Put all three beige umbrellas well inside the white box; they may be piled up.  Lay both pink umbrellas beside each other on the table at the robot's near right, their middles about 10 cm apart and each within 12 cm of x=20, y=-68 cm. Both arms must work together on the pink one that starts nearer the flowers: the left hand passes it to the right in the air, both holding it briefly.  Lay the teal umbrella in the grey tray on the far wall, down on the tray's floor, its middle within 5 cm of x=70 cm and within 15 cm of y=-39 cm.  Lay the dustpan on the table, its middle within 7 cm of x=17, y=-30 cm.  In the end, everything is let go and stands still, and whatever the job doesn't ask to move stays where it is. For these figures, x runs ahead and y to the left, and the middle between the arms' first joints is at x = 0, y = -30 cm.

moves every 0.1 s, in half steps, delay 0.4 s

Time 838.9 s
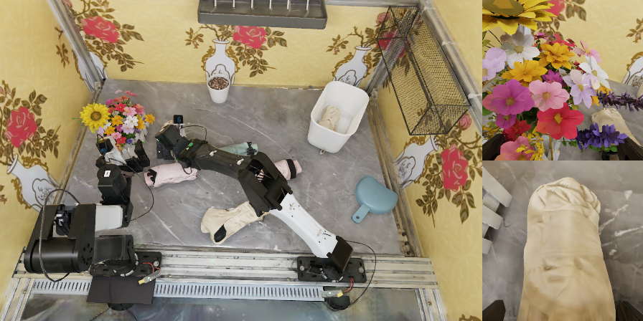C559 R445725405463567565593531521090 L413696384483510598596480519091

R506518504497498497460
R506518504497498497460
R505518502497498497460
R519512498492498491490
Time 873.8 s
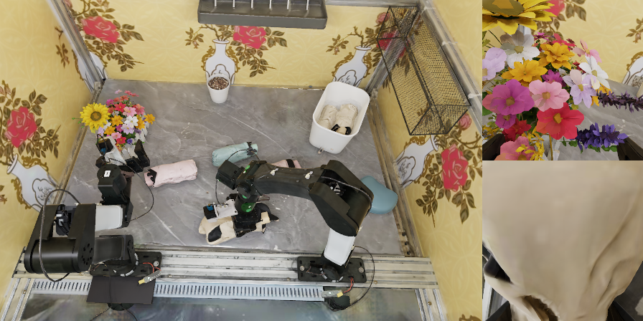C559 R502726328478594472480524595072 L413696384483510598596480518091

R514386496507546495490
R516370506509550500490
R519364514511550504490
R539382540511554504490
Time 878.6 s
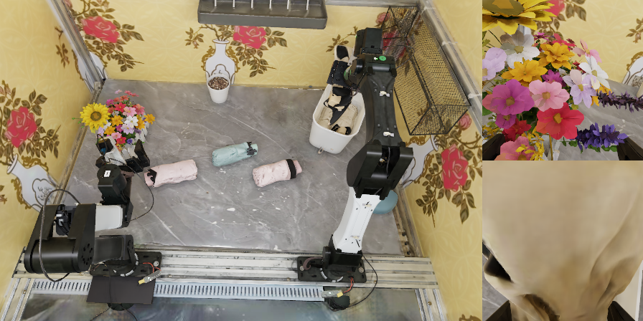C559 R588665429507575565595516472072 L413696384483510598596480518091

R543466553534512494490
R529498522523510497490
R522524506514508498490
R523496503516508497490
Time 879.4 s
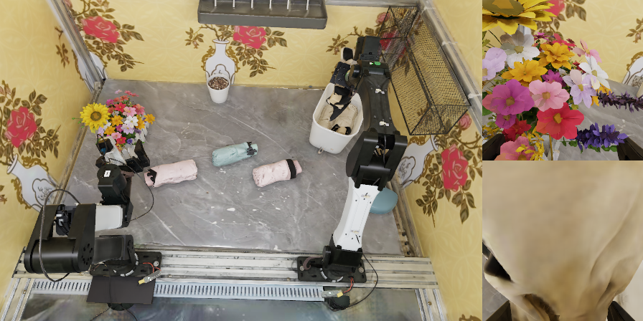C559 R596680439512575566592517464072 L413696384483510598596480518091

R515482500514508498490
R513484499510508498490
R510498493506508499490
R510500493504508498490
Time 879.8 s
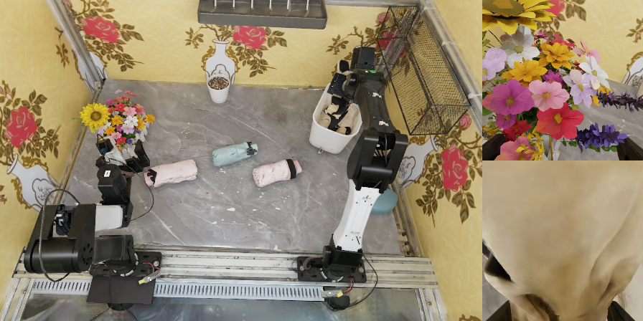C559 R595689435511578561591516463072 L413696384483510598596480518091

R511502495504508498490
R512502497502508499490
R512510497500508500490
R512514497498508501490
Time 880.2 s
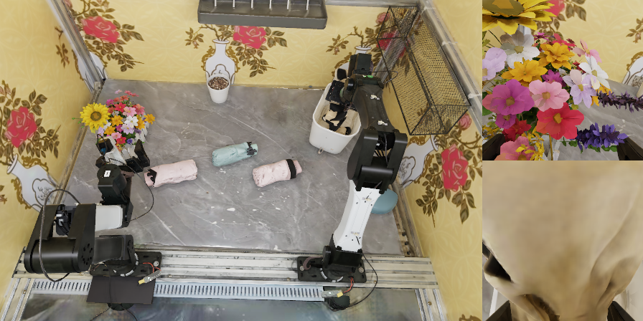C559 R595694433511581557591515462072 L413696384483510598596480518091

R512518497498508501490
R511524500497508499490
R512526502497508499490
R510528502497506499490
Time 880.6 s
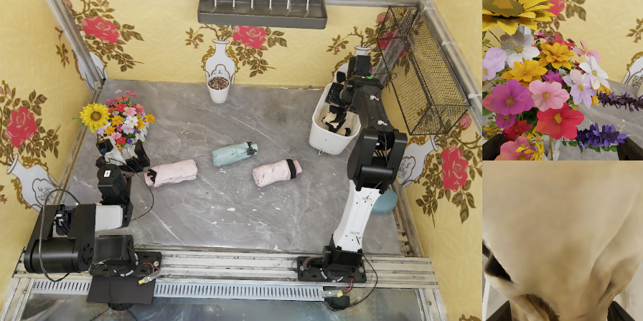C559 R595696432511582556591515461072 L413696384483510598596480518091

R510528502497506499490
R510522502498506501490
R508516503500506500490
R508510503502506499490
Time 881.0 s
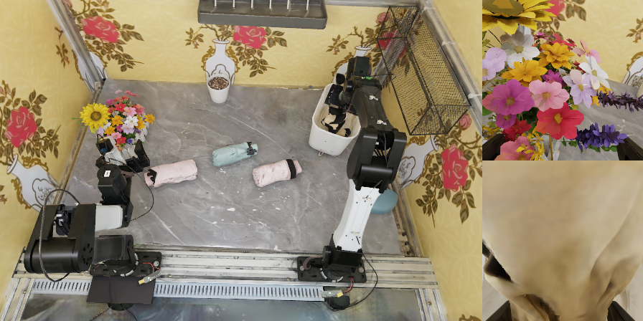C559 R595698431511584554591514460072 L413696384483510598596480518091

R509506505502506499490
R509504505504506498490
R509504505504506498490
R509504505504506498490
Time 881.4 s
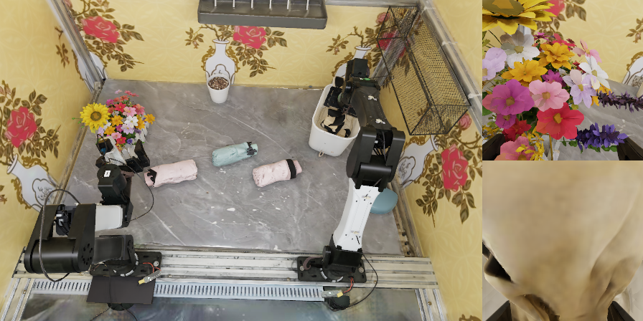C559 R595701431511585552591513460072 L413696384483510598596480518091

R509504505504506498490
R509504505504506498490
R509502505504506498490
R507500506
R505496507
R505496507
R505496507
R505496507
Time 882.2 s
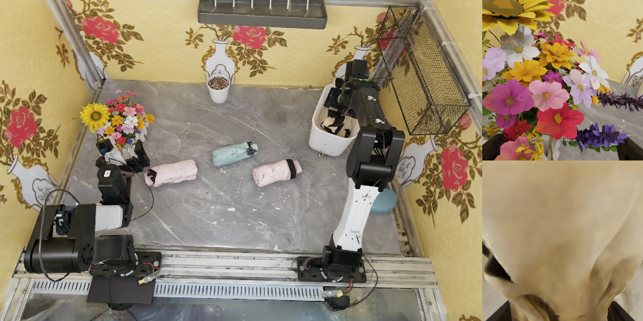C559 R595702431512585551590513458072 L413696384483510598596480518091

R505496507
R505496507
R505496507
R505494507
R502494506
R502494506
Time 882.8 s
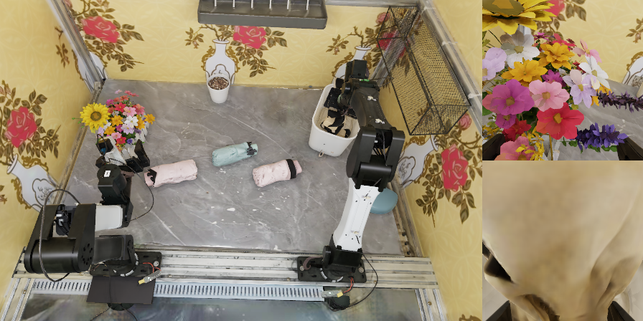C559 R596702431512585551589513457072 L413696384483510598596480518091

R502494506
R502494506
R502494506
R502494506
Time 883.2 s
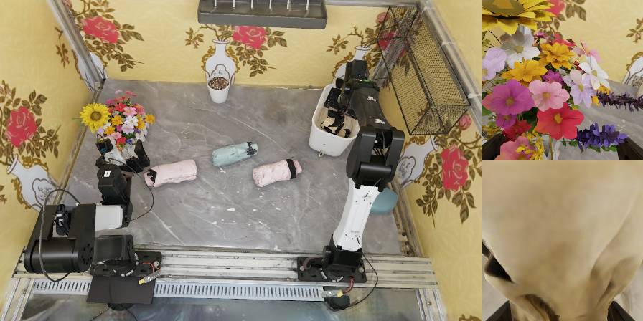C559 R596702431512585551589513457072 L413696384483510598596480518091

R502494506
R502492506502500499518
R502494504502500499518
R502494504502500499516
R500496500
hold
R500500496
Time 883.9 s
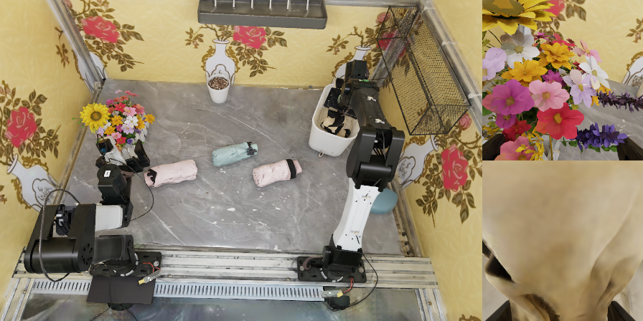C559 R596702431512585552589513457080 L413696384483510598596480518091

R498498470486502502500
R497494447476504504500
R495462443471506504500
R495428448471508504500
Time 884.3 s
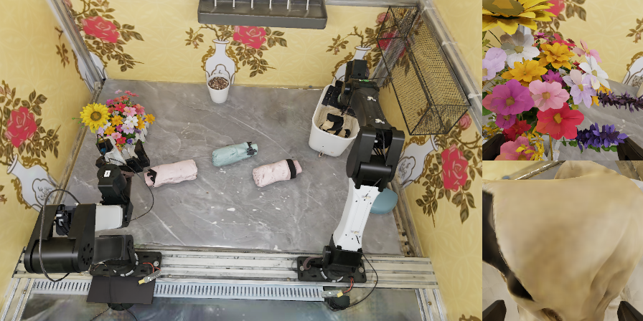C559 R596701432513584553589513457089 L413696384483510598596480518091

R499396478489508500500
R502398495500510500500
R498442460494508501467
R493476424488508503467
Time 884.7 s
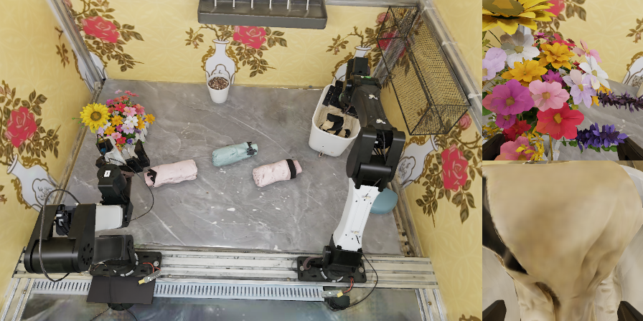C559 R596697429513586549588512455089 L413696384483510598596480518091

R491502410482506504482
R489490400486508504500
R493476403494508501500
R493486394492508501500
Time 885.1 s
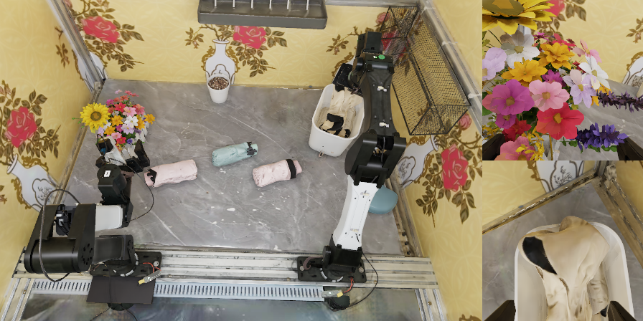C559 R598678431517582554586515452065 L413696384483510598596480518091

R495488424494506501500
R497496427494506501500
R496508421492506501500
R495518399488506503500
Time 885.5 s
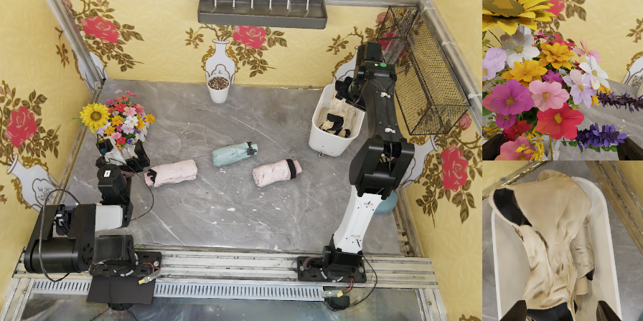C559 R596680417517587546584512447056 L413696384483510598596480518091

R497502423492504501500
R499496426494506501500
R498504420494506501500
R497520399487506501500
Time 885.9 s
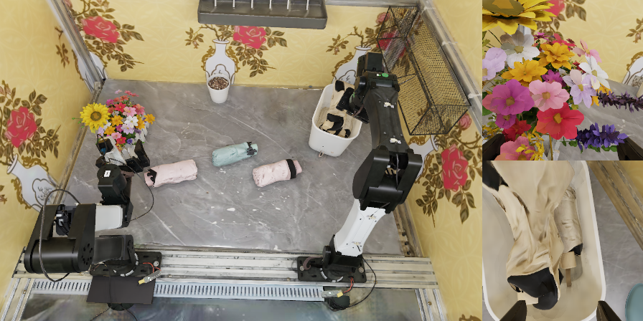C559 R595682405518589542583510445056 L413696384483510598596480518091

R500510419490506502500
R503506422492506501500
R504512415490508502500
R503524396486508502500
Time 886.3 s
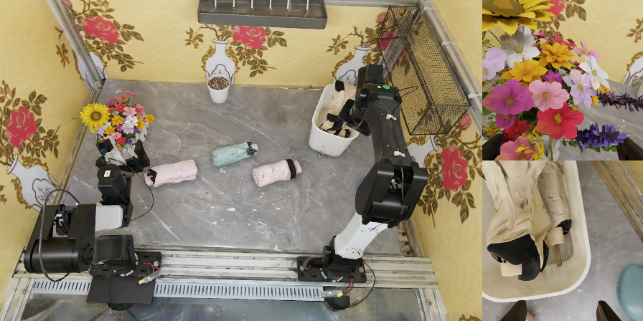C559 R594684394518590540582509443056 L413696384483510598596480518091

R503514418489506500500
R504516415489506500500
R507522410487506501500
R506530395486506502500
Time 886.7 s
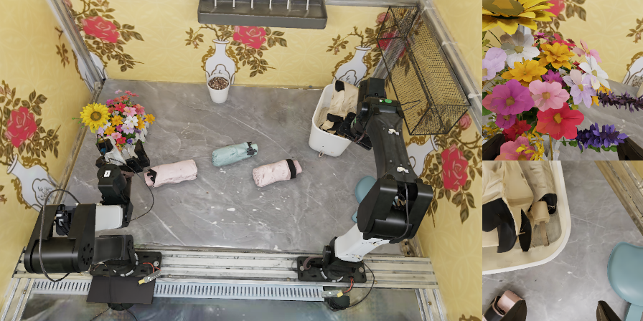C559 R594686384518591537580508441056 L413696384483510598596480518091

R504518420488504503500
R506522419488502503500
R506530414488502503500
R507540401486500504500
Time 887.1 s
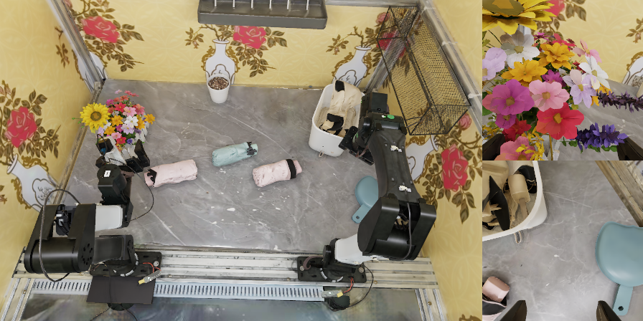C559 R594689372519592534578507438056 L413696384483510598596480518091

R510540404490500502500
R515542410493498503500
R518544420493498503500
R521548432494498501500
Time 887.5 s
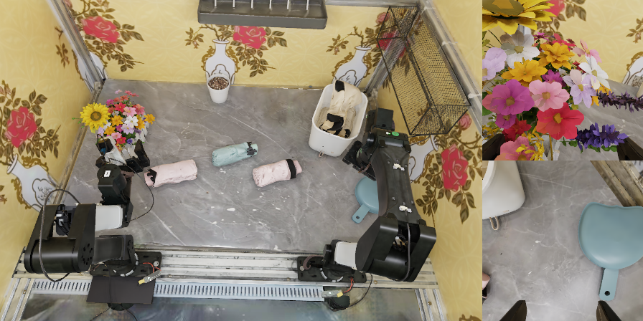C559 R597693361520593531576505435056 L413696384483510598596480518091

R519548448496498500500
R518548455497498499500
R515538465500498500500
R506522478
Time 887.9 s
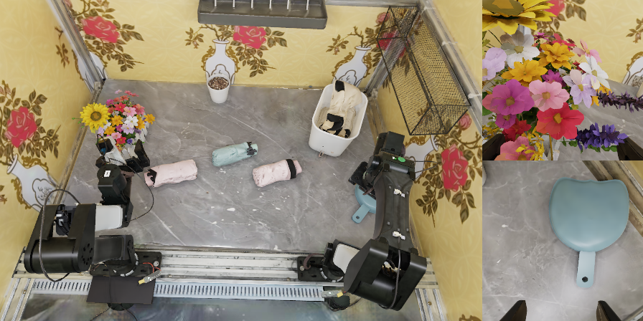C559 R601699348522593529573504431056 L413696384483510598596480518091

R495520483497494503500
R487522484494494507500
R484528479491496508500
R483528477491498508500
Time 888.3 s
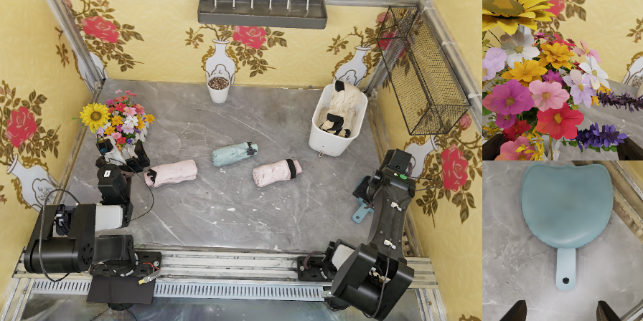C559 R605706341525593527570502429056 L413696384483510598596480518091

R484526479491498508500
R484526479491498508500
R486524478491498508500
R486524478491498508500
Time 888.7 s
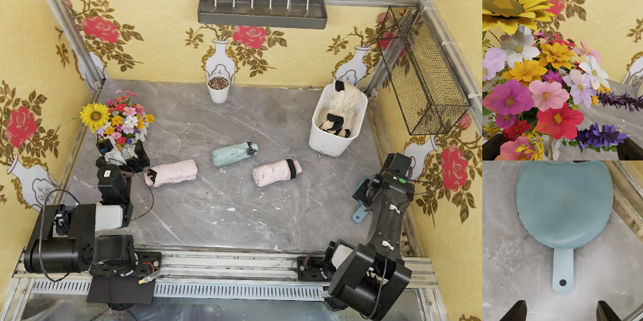C559 R605708340524593527571502429056 L413696384483510598596480518091

R487520480491498508500
R486516482492498508500
R487512484492498508500
R487510484492498508500
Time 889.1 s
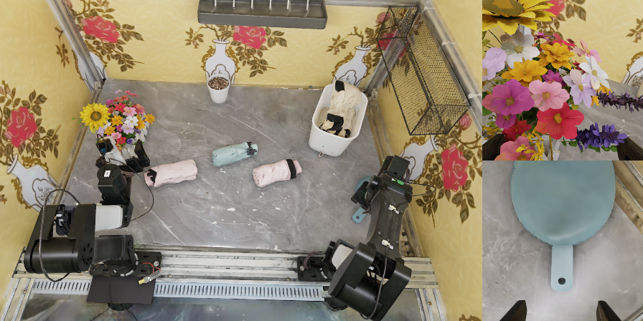C559 R605711339523594525571502429056 L413696384483510598596480518091

R487510484492498508500
R487510484492498508500
R487510484492498508500
R487510484492498508500
R488510483494498507500
R488508483494498507500
R488508483494498507500
R487508484494498507500
R487508484494496507500
R487508484493498505500
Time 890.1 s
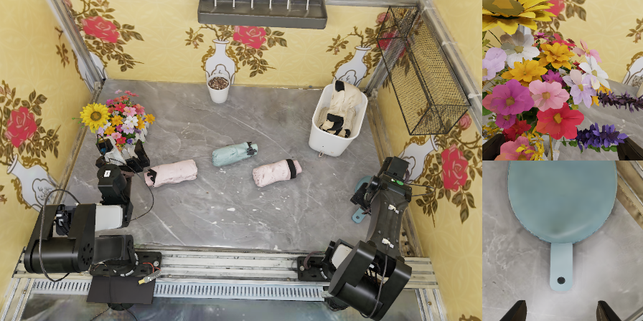C559 R605712339523594525570502429056 L413696384483510598596480518091

R487508484493498505500
R488508483493498505500
R488508483493498505500
R488508483493498505500
R488508483493498505500
R487508484493498505500
R487508484493498505500
R488508483493498505500
R488508483493498505500
R487508484493498505500
R487508484493498505500
R493520499498500505500
R501532513503502503500
R502552521
R502564525505502502500
R498570516502500506500
R494574507500498504500
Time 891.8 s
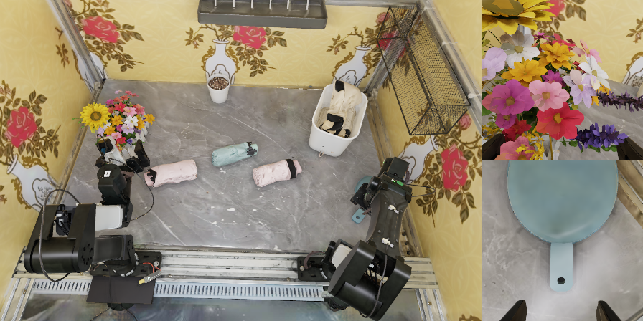C559 R605713339522594525570502429056 L413696384483510598596480518091

R493560505498498505500
R495548504
R497532508
R499528507
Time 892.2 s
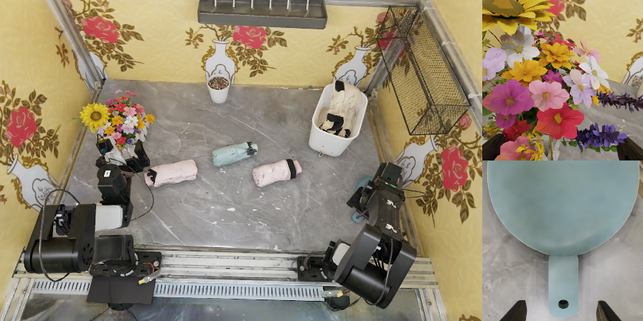C559 R605724340521595523569502428056 L413696384483510598596480518091

R492530497498498505500
R485538485492498508500
R481536476487498510500
R500500500500500500500
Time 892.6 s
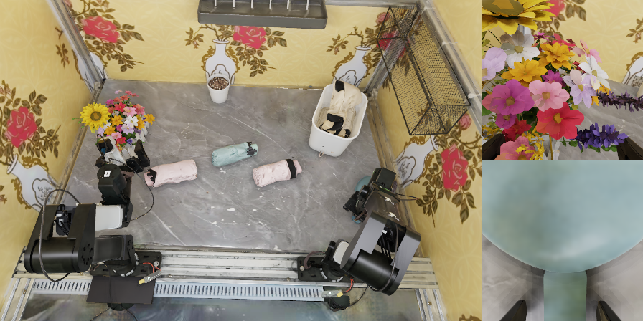C559 R605731341520595522569502428056 L413696384483510598596480518091

R500500500
R498502494
R498502494
R495502493
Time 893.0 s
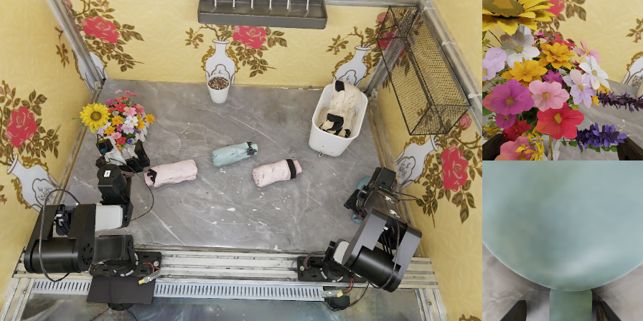C559 R607732344522594526570504428056 L413696384483510598596480518091

R494502492
R494504492
R494504492
R494502492
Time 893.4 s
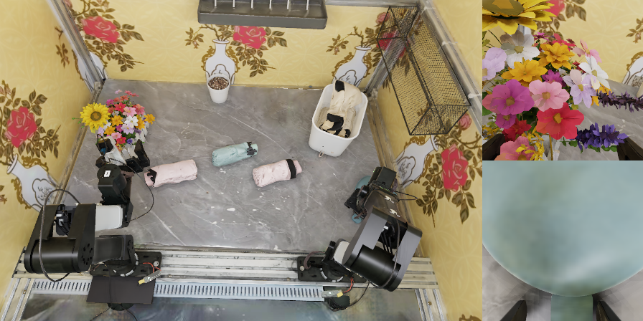C559 R607731344523594527570504428056 L413696384483510598596480518091

R494504492
R494504492
R494504492
R494504492
R494504492
R494504492
R495506485
R498510479
R497508484496500502460
R498508486497500503460
R495508489497498503463
R494508487495498504473
R493508488495498504473
